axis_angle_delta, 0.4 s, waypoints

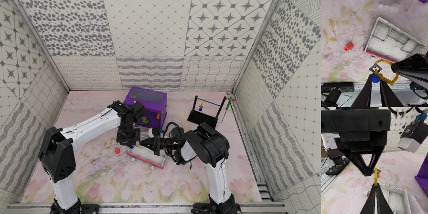R 280 25 114, 5 100 -4, 99 -5 -8, 4. L 263 74 132, -5 -4 -100, 3 -100 4, 17. Camera -117 -56 884, 63 -1 -78, -1 -100 1

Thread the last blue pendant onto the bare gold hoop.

right position: 0.2 0.0 0.0; rotation: 0.63 -0.61 -0.48 0.5; gripper: 0.0
left position: -0.1 0.0 -0.2; rotation: 0.58 0.76 -0.29 0.3; gripper: 1.3
